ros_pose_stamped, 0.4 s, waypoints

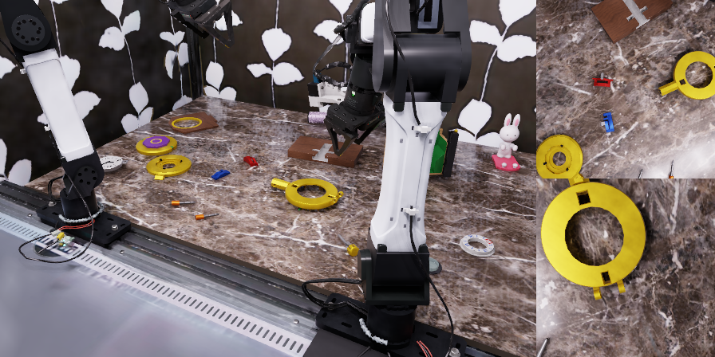R 299 -122 146, 18 23 -96, 95 -30 10, 54. L 261 148 332, 46 -22 -86, -44 -90 -1, 94. Camera -500 -400 527, 76 44 -48, 49 -87 -1
right_pose: {position: {x: 0.2995, y: -0.1225, z: 0.1464}, orientation: {x: -0.793, y: -0.591, z: -0.139, w: 0.038}}
right_gripper: {position: 0.0540}
left_pose: {position: {x: 0.2610, y: 0.1484, z: 0.3316}, orientation: {x: 0.940, y: -0.219, z: 0.256, w: 0.056}}
left_gripper: {position: 0.0942}

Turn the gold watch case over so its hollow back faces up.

right_pose: {position: {x: 0.2944, y: -0.1203, z: 0.0952}, orientation: {x: -0.743, y: -0.661, z: -0.088, w: 0.055}}
right_gripper: {position: 0.0525}
left_pose: {position: {x: 0.2610, y: 0.1484, z: 0.3317}, orientation: {x: 0.940, y: -0.219, z: 0.256, w: 0.056}}
